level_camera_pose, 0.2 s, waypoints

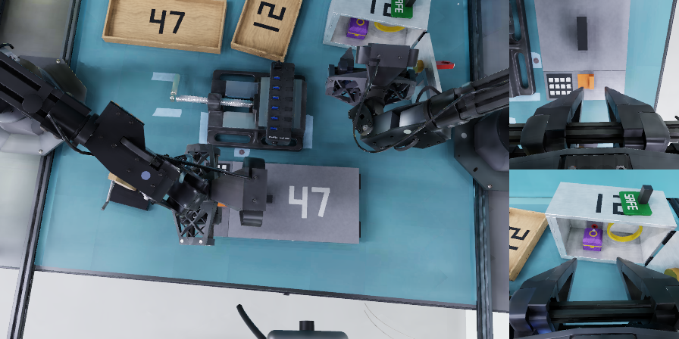R 217 701 363, 9 44 89, 100 -5 -8, 52. L -58 683 81, 26 96 -2, -5 0 -100, 25. Camera 790, 1 98 20, 100 -1 0
R554675341509544589600495492052 L485671270526596498495500400025

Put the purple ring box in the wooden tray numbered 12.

R553676344511541591599499488052 L485671270526596498495500400024
